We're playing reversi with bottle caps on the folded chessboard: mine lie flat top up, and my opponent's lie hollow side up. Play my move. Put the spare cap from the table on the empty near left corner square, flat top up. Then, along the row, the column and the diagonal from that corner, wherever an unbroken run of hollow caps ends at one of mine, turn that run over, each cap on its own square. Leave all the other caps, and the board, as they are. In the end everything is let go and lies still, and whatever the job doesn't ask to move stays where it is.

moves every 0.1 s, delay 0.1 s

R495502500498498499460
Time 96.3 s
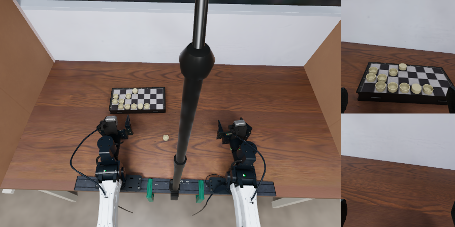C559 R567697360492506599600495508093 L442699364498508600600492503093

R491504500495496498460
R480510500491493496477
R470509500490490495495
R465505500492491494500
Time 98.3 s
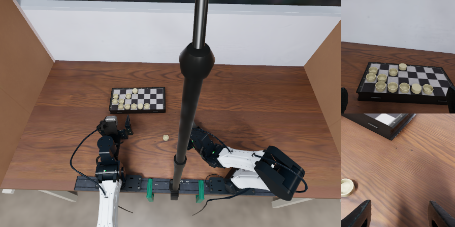C559 R519724361464554576587489549049 L442699364498508600600492503093

R455505505495494501500
R465500504497496502500
R464503503495494502500
R463504502494493502500
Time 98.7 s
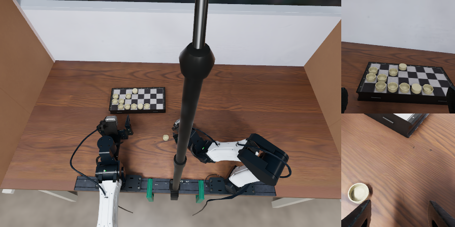C559 R509729363463560571584490553049 L442699364498508600600492503093

R462508501493492501500
R469506498494493501500
R473505498494493501500
R476505499493493500500
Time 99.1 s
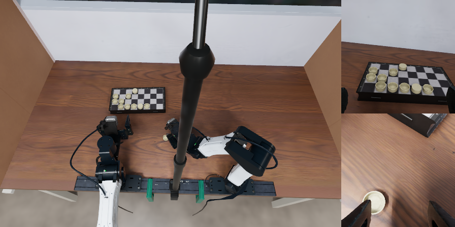C559 R501733364460566564581493558049 L442699364498508600600492503093

R477504499493492500500
R479503499494493501500
R482501500496494501500
R485502501495493500500
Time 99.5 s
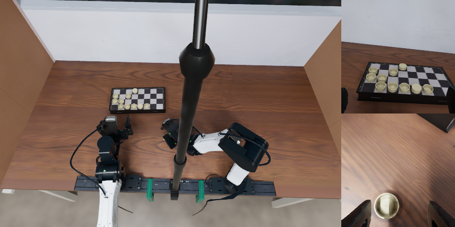C559 R497737363458571556578496563049 L442699364498508600600492503093

R487502501493492499500
R489502502493492499500
R489500503496493500500
R489499502498494500500
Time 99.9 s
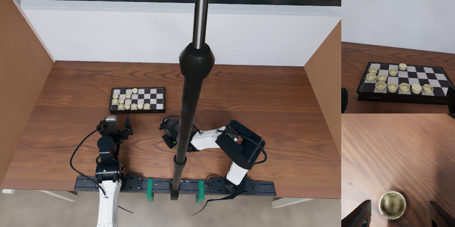C559 R495739363458577548574499567049 L442699364498508600600492503093

R491498502499496501500
R492496503500497501500
R493495504
R493495505
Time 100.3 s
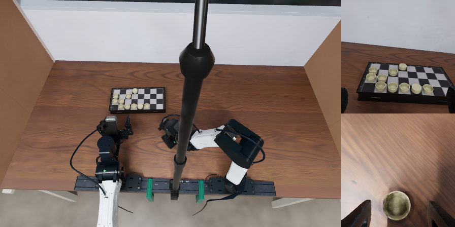C559 R495740362457578545573501569049 L442699364498508600600492503093

R493495505
R495496504
R497498502
R499500501
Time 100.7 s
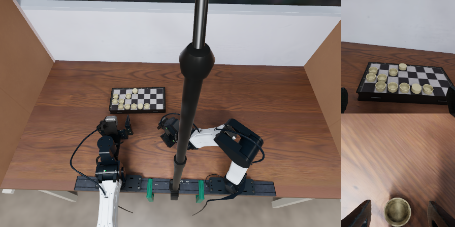C559 R493739363455577545572501570049 L442699364498508600600492503093

hold
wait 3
R500503499499500500500
R500507497498499499500
R500510497
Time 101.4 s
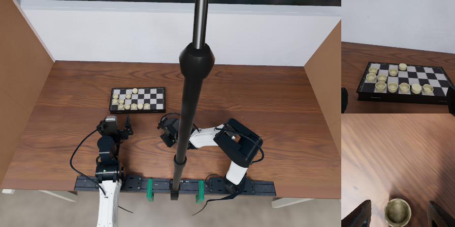C559 R493740363455578544571501570049 L442699364498508600600492503093

R500511497498499499500
R500508498
R499507499499500500500
R499507500
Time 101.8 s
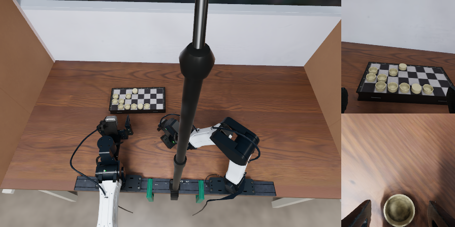C559 R493743362457580542571501571049 L442699364498508600600492503093

R499506500
R499505500500500500500
R499505500
R499504500
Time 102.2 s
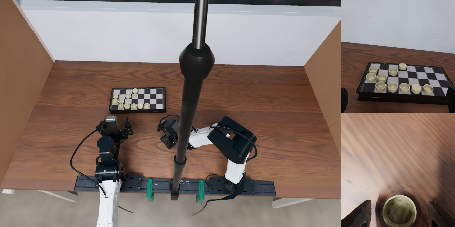C559 R493746362457580541571501571049 L442699364498508600600492503093

R499503501
hold
hold
hold
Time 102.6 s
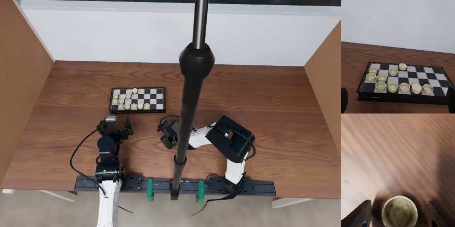C559 R493747362458581541571501571049 L442699364498508600600492503093

hold
hold
R501502499
R501502498
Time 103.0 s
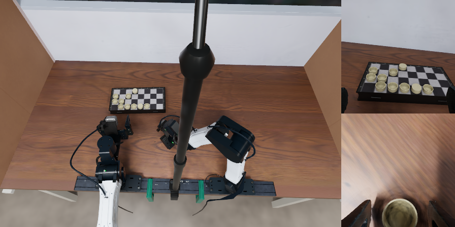C559 R493746363457580542571501571049 L442699364498508600600492503093

R501502498
R502502498
R502502498
R502502498
R502502498
R501502498
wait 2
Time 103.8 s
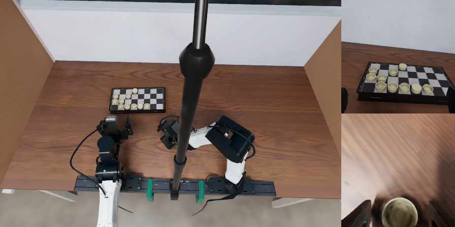C559 R493747363457580542571501571049 L442699364498508600600492503093

hold
R501500500499500499495 L500500500500500500495
R500500500500500500495 L500500500500500500495
R500500500500500500492 L500500500500500500492
R500500500500500500492 L500500500500500500492
R500500500500500500492 L500500500500500500492
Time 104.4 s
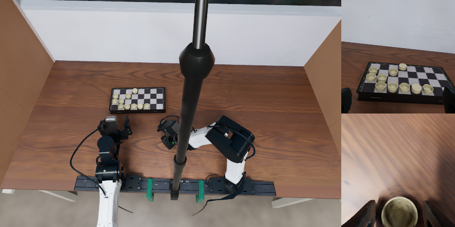C559 R493747363457580542571501571039 L442699364498508600600492503084

R500500500500500500492 L500500500500500500492
R500500500500500500492 L500500500500500500492
R500500500500500500492 L500500500500500500492
R500500500500500500492 L500500500500500500492
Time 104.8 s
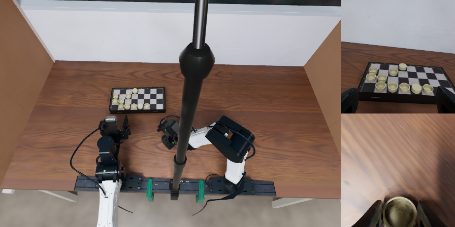C559 R493747363457580542571501571030 L442699364498508600600492503073

R500500500500500500495 L500500500500500500492
R500500500500500500495 L500500500500500500492
R500500500500500500506
hold
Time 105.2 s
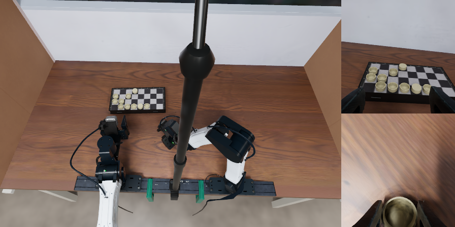C559 R493747363457580542571501571029 L442699364498508600600492503060

hold
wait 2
R499493501501500501500 L501499499500502500500
R498486502502500502500 L502498499500503500500
R496479503503500504500 L505494497500506500500
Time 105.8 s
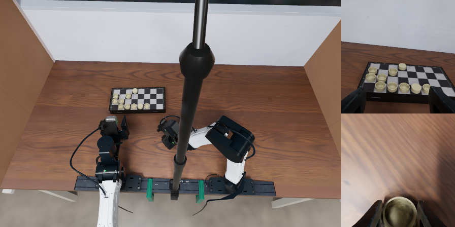C559 R493747363457580542571501571029 L442699364499508600600492502059

R495471504503500506500 L508490495501509500500
R492464504499500512500 L512481492502511501500
R491461504494499516500 L516473491504513501500
R489457503489499519500 L518470490505514501500
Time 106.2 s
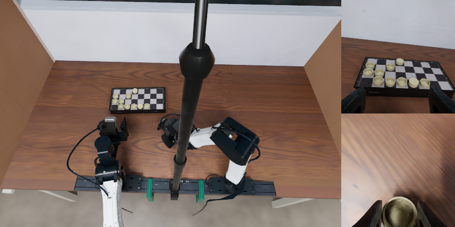C559 R493741363453578542570505571029 L443700363503511599599490498059

R486453500485498521500 L519471489505513501500
R480445500484498523500 L520472488504514502500
R477439500483497524500 L520472487504514502500
R477437499482497523500 L519473487504513502500
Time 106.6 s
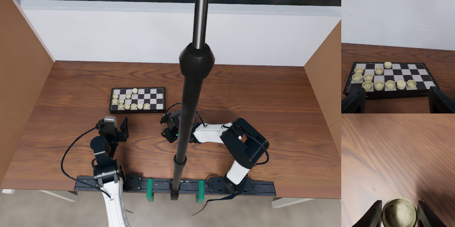C559 R492733363442576530569526568029 L446694360514510599599489487059

R478437498482497523500 L520473487504514502500
R479436497482497524500 L519473487504514502500
R480436496482497523500 L519474487504514502500
R482436495481496523500 L520476488503514501500
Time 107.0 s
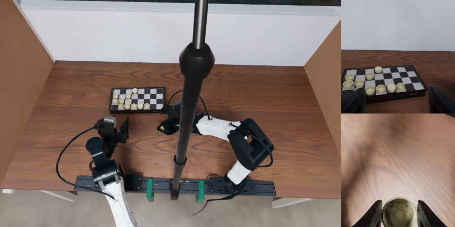C559 R488720364428567516561551560029 L449687356523507597597490478059

R483435495481496523500 L520478488502514501500
R484434495481496522500 L519478488501514501500
R485434493480496522500 L519478488501514501500
R487435493480496521500 L519478488502514501500
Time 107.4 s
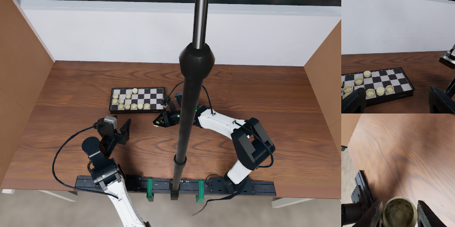C559 R483707364416553503548573549029 L453681353533506594594490468059

R488436493479496521500 L519478487502514501500
R488434494480496521500 L518478487502514501500
R489434494479496520500 L518478487502514501500
R490438492478496519500 L520478488502514502500
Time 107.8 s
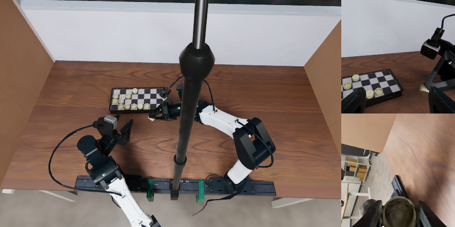C559 R479693364406535494531589534029 L457676349542506591591489459059

R491443491478496517500 L520479489503514502500
R495458491481497512500 L516484492503510502500
R495468489480496510500 L515487496502510501500
R495473488481496510500 L515488498501509500500
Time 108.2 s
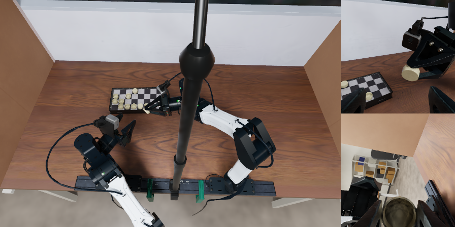C559 R476678364402514488511597522029 L461671347551505586586491449059

R496483488480496507500 L512487500501507500500
R494494487477496505500 L509489503500504499500
R492499487477495506500 L507491506500503499500
R492502488478496505500 L505493507499503499500
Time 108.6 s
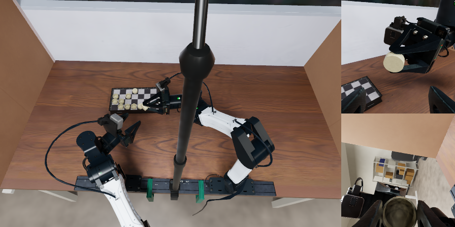C559 R474670362401498485496599513029 L467669346561504579579493439059

R492505490478496502500 L502496509498501499500
R493503491481497502500 L502497509499502499500
R493500493484498503500 L503496508
R493501495488500501500 L502499507499501499500
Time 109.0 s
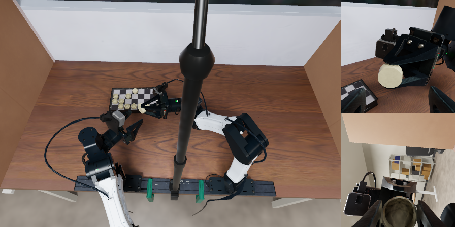C559 R473670359402489481489599500029 L469668347564504576576493436059

R494501497490501500500 L501501508
R495499499494502500500 L499502507498499498500
R497499500497502500500 L498502506498499498500
R497499501 L498503505497498498500
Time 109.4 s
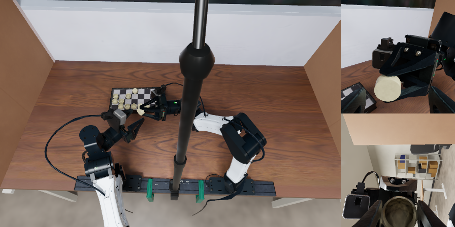C559 R471671357403487481488599490029 L470667348566503575575494434059

R497499500 L498504504497499499500
R497499500 L498504504497499499500
R498499500 L498504504
L499503503
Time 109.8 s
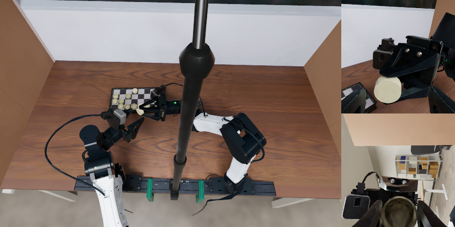C559 R471671357403486482488599490029 L470667349566503575575493435059

L499502502
L500502501
hold
hold
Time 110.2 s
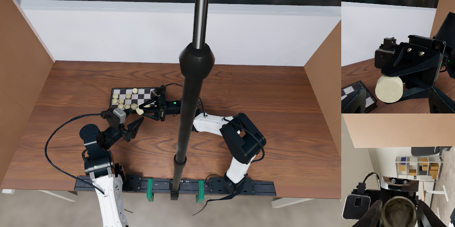C559 R470671357402486483488599489029 L470667349565504576576492435059

R501498499
R501498499
R501498499 L501502503
R501498499 L502504506
R500498499 L501504506
